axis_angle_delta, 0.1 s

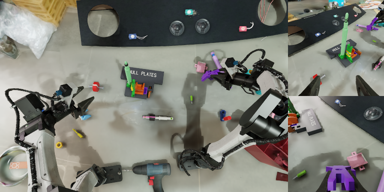R 374 -368 121, 58 64 -50, 74 -67 0, 27. L 323 211 224, 58 -74 -34, -79 -62 0, 59. Camera 87 17 829, 30 -5 -95, -15 -99 0

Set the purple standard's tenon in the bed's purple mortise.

right position: 0.0 0.0 0.2; rotation: 0.93 0.37 0.01 0.3; gripper: 0.0
left position: 0.0 0.0 0.0; rotation: 0.55 -0.83 0.11 0.1; gripper: 6.0
